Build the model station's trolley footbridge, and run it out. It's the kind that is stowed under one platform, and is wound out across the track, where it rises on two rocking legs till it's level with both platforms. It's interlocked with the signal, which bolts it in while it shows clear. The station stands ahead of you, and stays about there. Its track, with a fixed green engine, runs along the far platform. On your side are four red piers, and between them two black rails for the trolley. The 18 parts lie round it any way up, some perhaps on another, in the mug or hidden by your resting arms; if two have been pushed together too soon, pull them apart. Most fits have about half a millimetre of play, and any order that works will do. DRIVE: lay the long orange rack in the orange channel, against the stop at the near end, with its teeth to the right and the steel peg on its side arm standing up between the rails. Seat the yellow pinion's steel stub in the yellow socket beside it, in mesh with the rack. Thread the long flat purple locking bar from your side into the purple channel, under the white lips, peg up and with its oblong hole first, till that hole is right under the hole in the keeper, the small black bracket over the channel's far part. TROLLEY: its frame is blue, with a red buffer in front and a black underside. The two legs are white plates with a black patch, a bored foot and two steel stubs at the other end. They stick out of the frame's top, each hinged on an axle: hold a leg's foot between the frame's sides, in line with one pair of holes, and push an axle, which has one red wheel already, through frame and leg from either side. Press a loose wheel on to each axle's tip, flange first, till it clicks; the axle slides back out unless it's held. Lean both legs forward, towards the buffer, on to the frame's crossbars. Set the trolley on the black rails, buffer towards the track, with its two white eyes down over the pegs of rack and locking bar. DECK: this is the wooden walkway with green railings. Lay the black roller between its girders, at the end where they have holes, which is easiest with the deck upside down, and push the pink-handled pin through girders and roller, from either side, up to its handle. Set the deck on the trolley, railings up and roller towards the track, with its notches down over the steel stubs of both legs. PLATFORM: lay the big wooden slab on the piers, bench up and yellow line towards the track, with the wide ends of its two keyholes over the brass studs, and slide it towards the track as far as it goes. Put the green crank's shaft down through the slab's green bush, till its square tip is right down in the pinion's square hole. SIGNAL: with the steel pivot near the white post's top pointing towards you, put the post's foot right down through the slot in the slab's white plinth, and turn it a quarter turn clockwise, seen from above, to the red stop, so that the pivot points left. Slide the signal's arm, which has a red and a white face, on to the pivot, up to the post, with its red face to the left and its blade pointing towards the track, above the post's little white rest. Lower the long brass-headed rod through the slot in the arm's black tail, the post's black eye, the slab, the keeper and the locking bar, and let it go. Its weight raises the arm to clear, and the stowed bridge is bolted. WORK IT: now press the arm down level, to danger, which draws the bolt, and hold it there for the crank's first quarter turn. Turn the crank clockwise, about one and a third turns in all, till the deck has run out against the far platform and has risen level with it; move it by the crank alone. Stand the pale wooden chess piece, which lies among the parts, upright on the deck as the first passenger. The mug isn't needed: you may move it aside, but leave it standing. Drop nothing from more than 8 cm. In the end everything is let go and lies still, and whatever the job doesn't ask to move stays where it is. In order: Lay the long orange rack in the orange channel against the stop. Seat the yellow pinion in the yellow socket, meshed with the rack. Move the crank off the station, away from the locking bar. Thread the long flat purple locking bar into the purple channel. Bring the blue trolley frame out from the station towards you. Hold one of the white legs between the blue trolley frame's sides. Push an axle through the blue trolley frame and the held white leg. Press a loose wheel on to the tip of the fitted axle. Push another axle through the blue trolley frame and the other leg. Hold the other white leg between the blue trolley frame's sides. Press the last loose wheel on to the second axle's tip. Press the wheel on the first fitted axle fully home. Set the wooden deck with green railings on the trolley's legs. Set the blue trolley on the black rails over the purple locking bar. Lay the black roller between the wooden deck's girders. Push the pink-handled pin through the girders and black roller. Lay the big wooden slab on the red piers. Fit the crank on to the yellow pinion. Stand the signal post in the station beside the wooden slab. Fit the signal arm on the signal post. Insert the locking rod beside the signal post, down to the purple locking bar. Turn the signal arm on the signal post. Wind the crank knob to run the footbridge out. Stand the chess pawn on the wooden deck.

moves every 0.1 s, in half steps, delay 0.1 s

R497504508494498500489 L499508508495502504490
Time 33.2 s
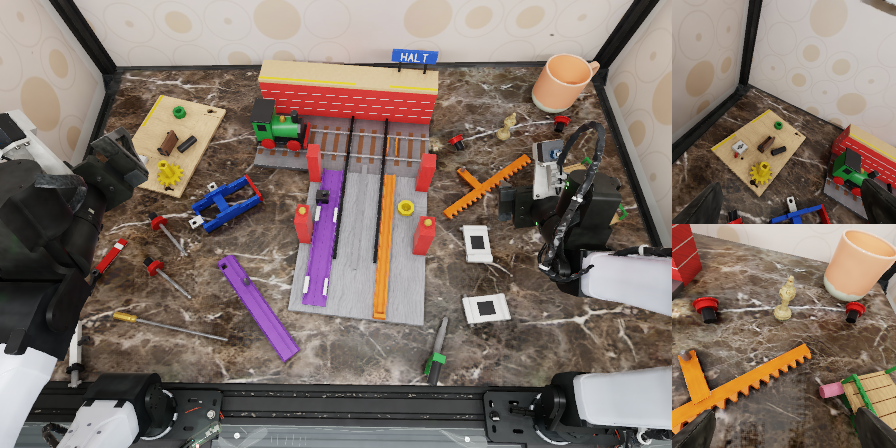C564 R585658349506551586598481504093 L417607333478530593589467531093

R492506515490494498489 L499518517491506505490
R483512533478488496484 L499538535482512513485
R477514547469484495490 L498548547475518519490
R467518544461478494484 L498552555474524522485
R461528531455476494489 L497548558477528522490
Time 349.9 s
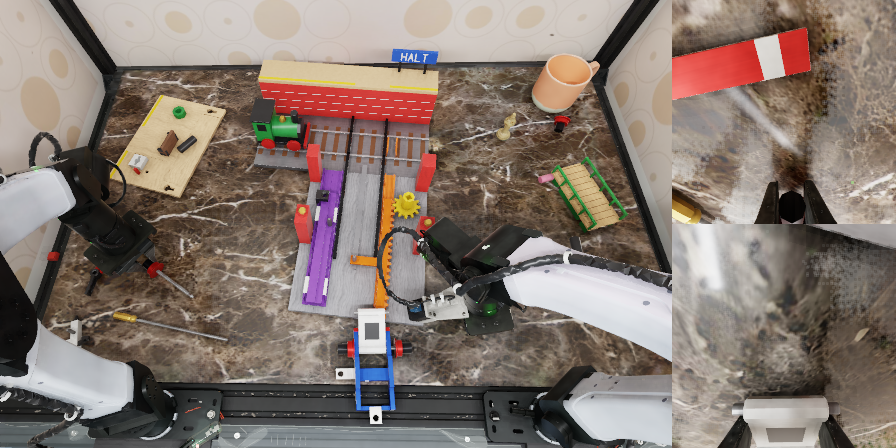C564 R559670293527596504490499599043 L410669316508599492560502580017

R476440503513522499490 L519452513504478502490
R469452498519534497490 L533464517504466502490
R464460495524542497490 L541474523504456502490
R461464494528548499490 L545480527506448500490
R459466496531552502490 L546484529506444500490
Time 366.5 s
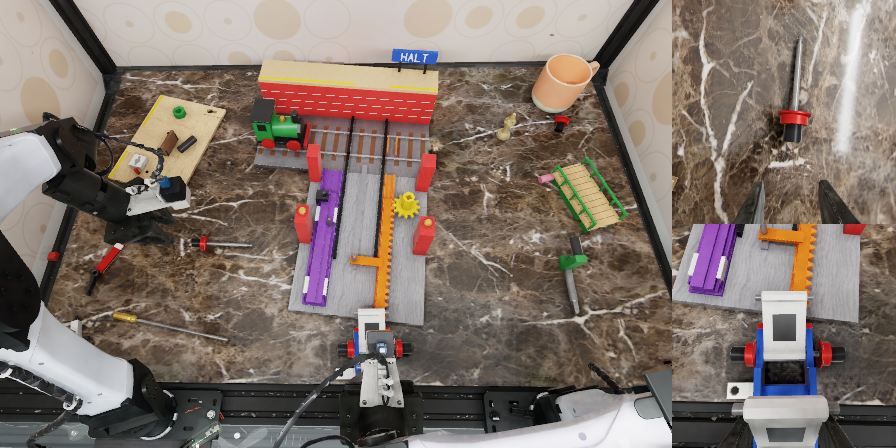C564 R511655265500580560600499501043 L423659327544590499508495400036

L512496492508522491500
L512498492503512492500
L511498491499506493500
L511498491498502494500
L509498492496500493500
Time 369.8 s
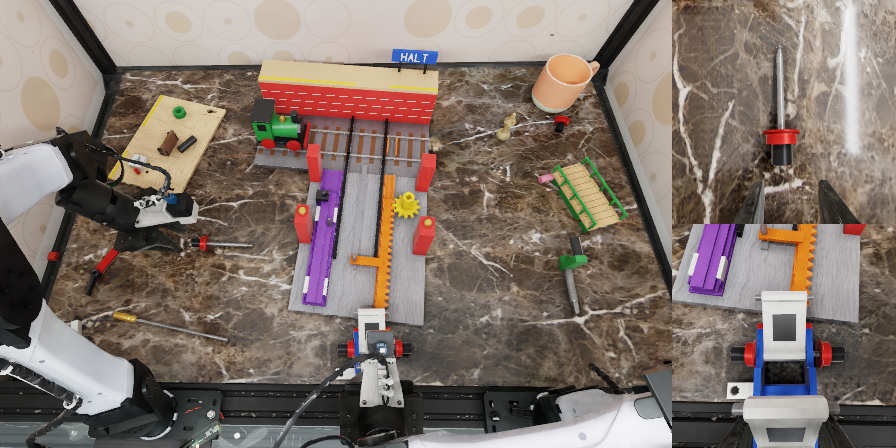C564 R511655265500580560600499501043 L427664324548588498500497400036

L515522511
L515522508
L515522505
L512518505
L512518505
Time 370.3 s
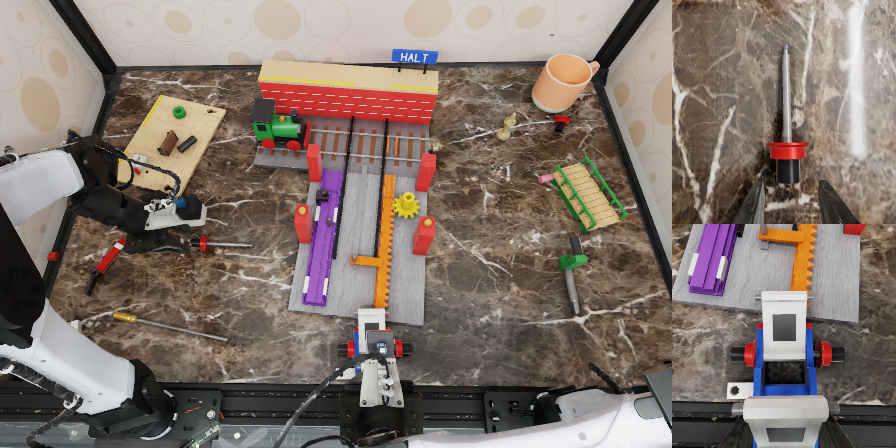C564 R511655265500580560600499501043 L429667325547588500501499400036

L511518504
L513516502
L510512502
L508508501
L508506501
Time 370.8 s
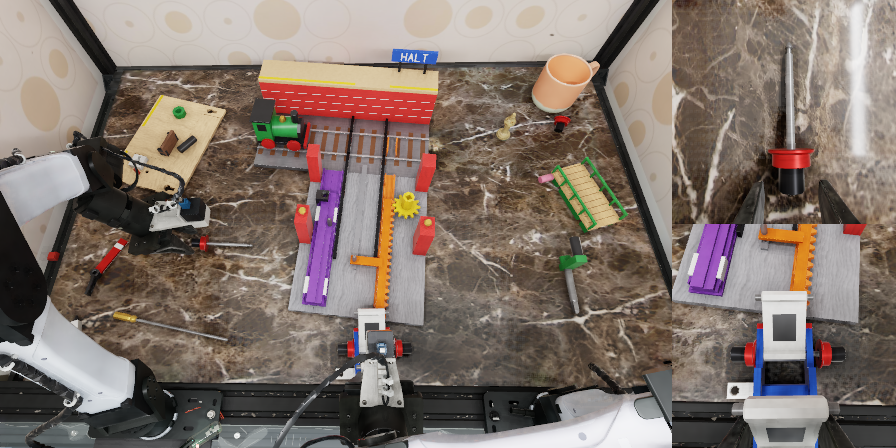C564 R511655265500580560600499501043 L429669326547588500501500400036

L508506501
L508506501
L507506499
L508506501
L507506499
L507506499
L507506499
L507506499
L507506499
L507504499
L504502502
hold
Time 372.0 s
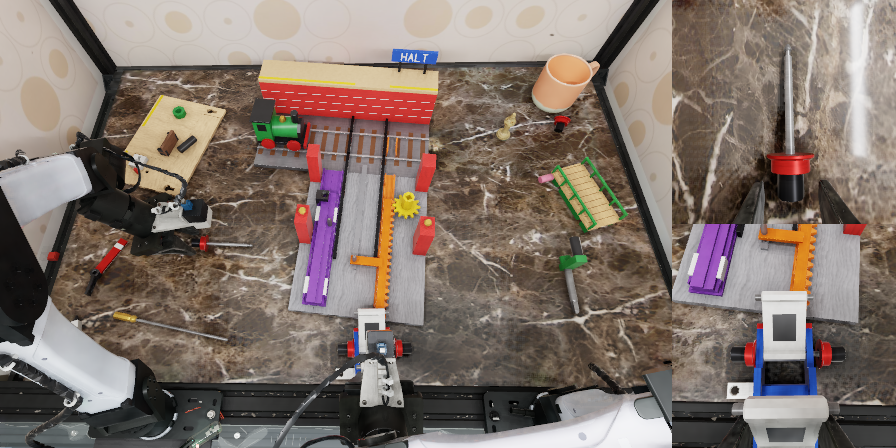C564 R511655265500580560600499501043 L430669326547588500501500400036

hold
L501502502500498500463
L501502502500500500463
L501502502500500500484
L500500500500500500484
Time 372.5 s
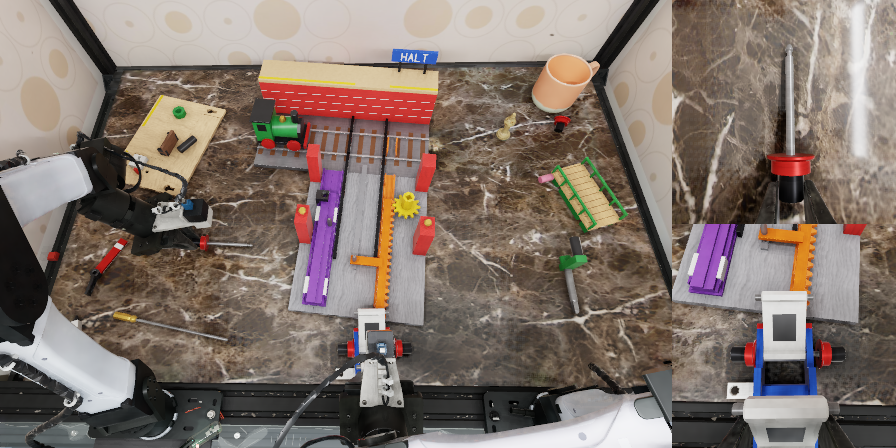C564 R511655265500580560600499501043 L430669326547588500501500400017

L500500500500500500484
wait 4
L500492500
L500482500
L506462498
L512442495
L535438485497498497490
L556438473497498497490
L556452470496496495490
L561468458493494492490
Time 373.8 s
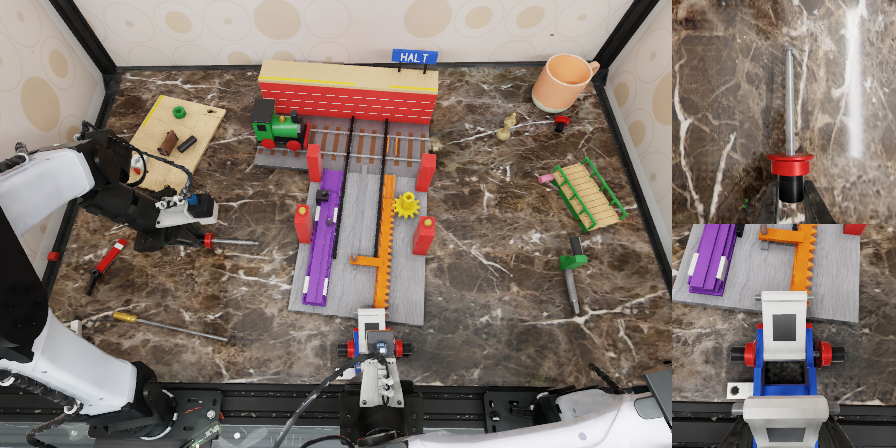C564 R511655265500580560600499501043 L437662323548588498500498400017

L562480449491492492490
L571482444491492492490
L552480468496494493490
L547480472499492493490
L549484465498492491490
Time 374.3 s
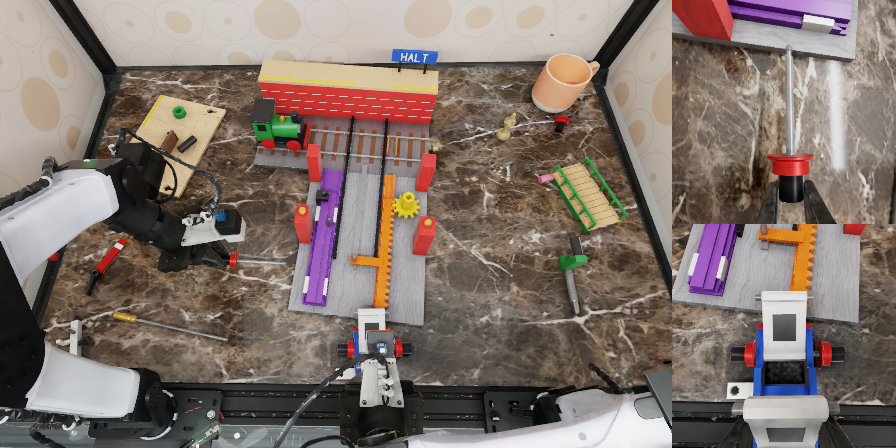C564 R511655265500580560600499501043 L449661313551586492501491400017

L559486449495492491490
L546484465499494493490
L542484466498492491490
L541488459496492493490
L552492441492494491490
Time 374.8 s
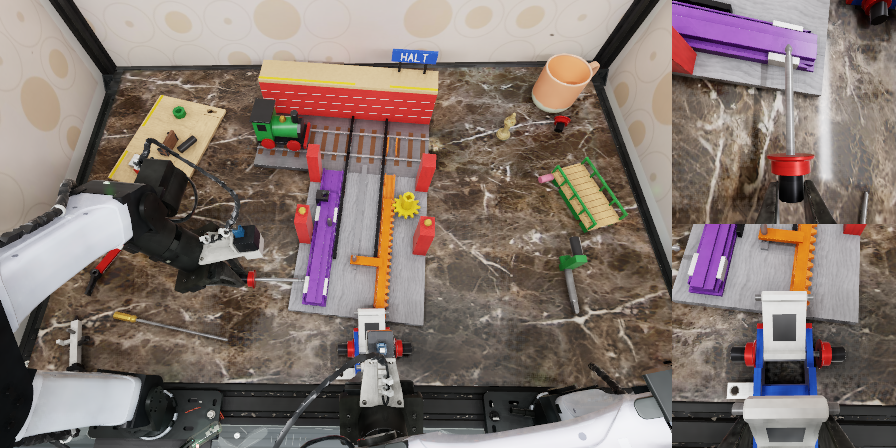C564 R511655265500580560600499501043 L458661302553584488502484401017

L541488459496496493490
L535490461495494491490
L534494454493492492490
L540498433491496492490
L532492454495496491490
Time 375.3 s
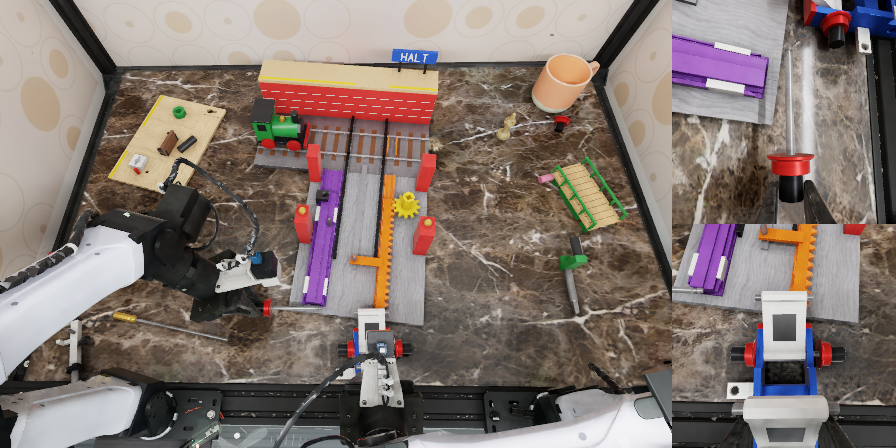C564 R511655265500580560600499501043 L465662289555581481501476403017

L527492458495494491490
L525498452492494491490
L528502431488496492490
L522498452491496492490
L520496456489496491490
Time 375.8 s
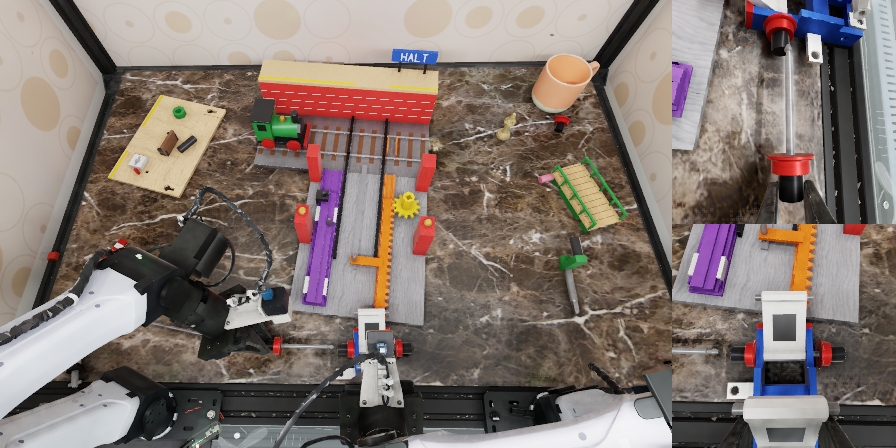C564 R511655265500580560600499501043 L469664275556578473500467405017

L519498452486494491490
L520502440485498492490
L517498456489498491490
L522492470488494492490
L524490476486492491490
